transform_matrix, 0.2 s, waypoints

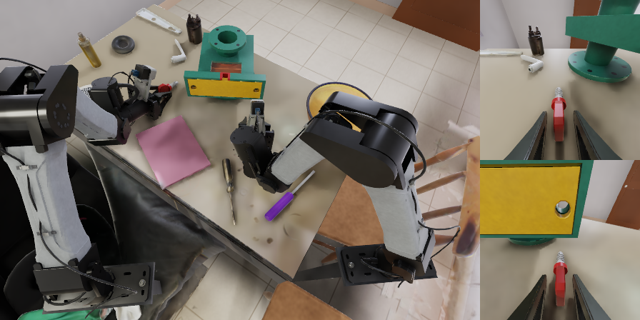R 401 -49 22, 96 -9 -27, -10 -100 0, 39. L 526 213 17, 75 -60 -28, -63 -78 1, 39. Camera -26 46 605, 46 -7 -89, -8 -100 4
right matrix: 0.268 -0.098 0.958 0.401 -0.027 -0.995 -0.095 -0.049 0.963 -0.001 -0.269 0.022; gripper: 0.039
left matrix: 0.221 -0.628 0.746 0.526 -0.172 -0.778 -0.604 0.213 0.960 0.005 -0.280 0.017; gripper: 0.039

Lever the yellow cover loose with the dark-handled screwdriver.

right gripper: 0.040
left matrix: 0.212 -0.629 0.748 0.526 -0.169 -0.777 -0.606 0.214 0.963 0.002 -0.271 0.022; gripper: 0.040
